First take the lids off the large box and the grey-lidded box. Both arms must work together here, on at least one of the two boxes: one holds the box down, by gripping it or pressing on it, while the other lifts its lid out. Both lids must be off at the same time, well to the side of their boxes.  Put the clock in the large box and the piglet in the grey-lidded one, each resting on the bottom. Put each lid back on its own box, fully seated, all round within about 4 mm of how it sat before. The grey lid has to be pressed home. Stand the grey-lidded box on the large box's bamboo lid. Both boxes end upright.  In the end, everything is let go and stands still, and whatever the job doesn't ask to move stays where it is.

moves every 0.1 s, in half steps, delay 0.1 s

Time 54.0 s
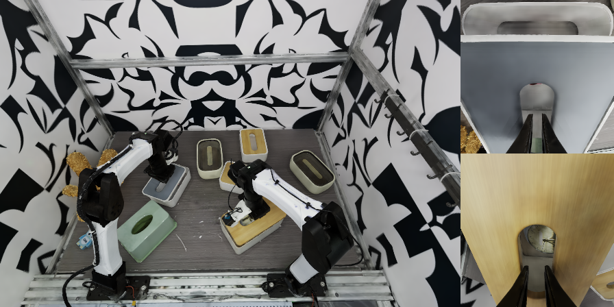C551 R520693335510599495449510585022 L429702378499600498594500465013

R500500500500500500508 L500500500500500500513
R503508501500500500508 L507512519499500498513
R505514502500500500508 L514524538499498498513
R505516502500500500508 L512532534499498498513
R502512506500500500508 L506534517499498498513
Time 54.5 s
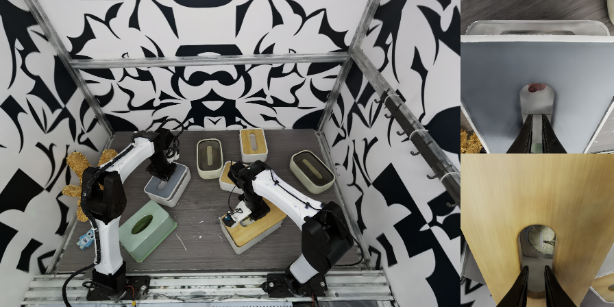C551 R521695335511599494448511585022 L430705382500600498594500465013

R494506506500500500508 L501528502499500498513
R488504507500500500508 L501524502502500499513
R484502508500502500508 L500528500502500499513
R478498510503502501508 L498530501502500499513
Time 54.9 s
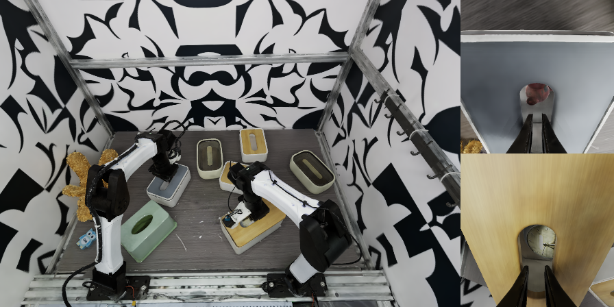C551 R520696335512599493448512584022 L431707382500600498594499465013

R481496511502504506508 L499532503502500499513
R483496512501504508508 L498532501500500500513
R486498514500504511508 L497536499500500500513
R486500514498504513508 L497538497500500500513
